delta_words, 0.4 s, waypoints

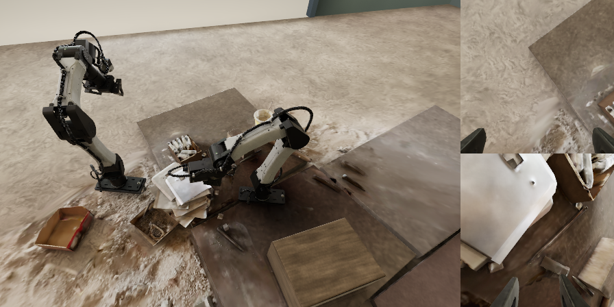R -79 761 557, -23 82 53, 12 -51 85, 38. L -520 577 854, 3 89 45, 100 0 -7, 94. Camera 887, 0 75 66, 100 0 0

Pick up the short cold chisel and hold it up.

R right 16 down 25 away 35 tipnear 12 cw 41 tipleft 11 open 1 L right 0
